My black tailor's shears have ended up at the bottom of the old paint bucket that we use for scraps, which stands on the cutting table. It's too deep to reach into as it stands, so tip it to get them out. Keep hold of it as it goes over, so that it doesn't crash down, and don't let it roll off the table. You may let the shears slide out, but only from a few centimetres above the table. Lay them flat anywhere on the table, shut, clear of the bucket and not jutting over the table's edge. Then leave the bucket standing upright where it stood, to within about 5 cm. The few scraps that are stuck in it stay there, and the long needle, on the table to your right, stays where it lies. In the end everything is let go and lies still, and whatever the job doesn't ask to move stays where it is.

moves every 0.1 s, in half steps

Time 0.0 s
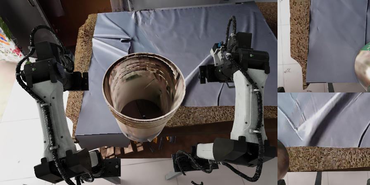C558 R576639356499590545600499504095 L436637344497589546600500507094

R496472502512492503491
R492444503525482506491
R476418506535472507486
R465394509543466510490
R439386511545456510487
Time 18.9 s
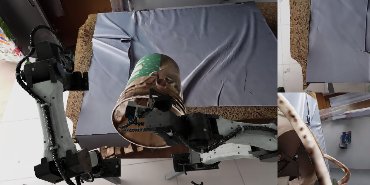C558 R511623328471523593512405527013 L436637345497589546600500507094

R472554452516484477490
R473544466512488479490
R473542470512488479490
R476542472512490477490
R480542472512488475490
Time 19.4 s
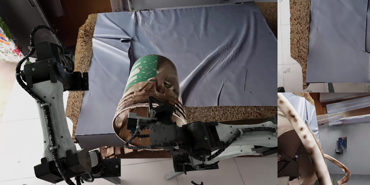C558 R510627323466518592510403522013 L436637345497589546600500507094

R480542474512490473490
R480540474512490473490
R482542473514490473490
R482542473514490471490
R482538479512492471490
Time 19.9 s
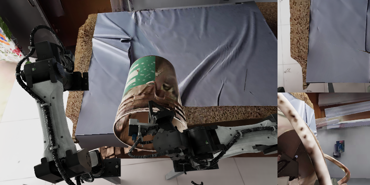C558 R510629320462515591509402519013 L436637345497589546600500507094

R483534483510494471490
R481532486510496473490
R481532486510496471490
R481532488510496471490
R483534487509496469490
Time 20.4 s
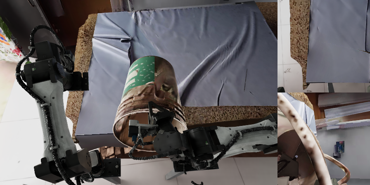C558 R510629319461514591509402519013 L436637345497589546600500507094

R483532489510496471490
R489526493508498475490
R498522498506500479490
R504516504505502484490
R506516505505502486490
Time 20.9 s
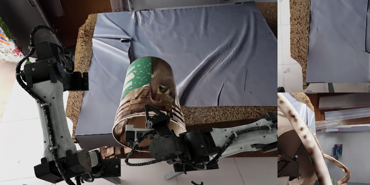C558 R507631317460514590503402517013 L436637345497589546600500507094

R506514505503502486490
R508514505503502486490
R506512503503502486490
R506512503503502488490
R506512503503502488490
R508512503503502488490
R508510503503502488490
R506510503503502488490
R506510503503502488490
R506510503503502490490
R506508503501502490490
R506508503501502490490
R506508503501502492490
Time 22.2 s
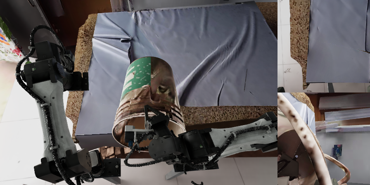C558 R506631317460514590503401517013 L436637345497589546600500507094

R508508503501502492490
R508508503501502492490
R508508503501502492490
R506508503501502492490
R506506503503500492490
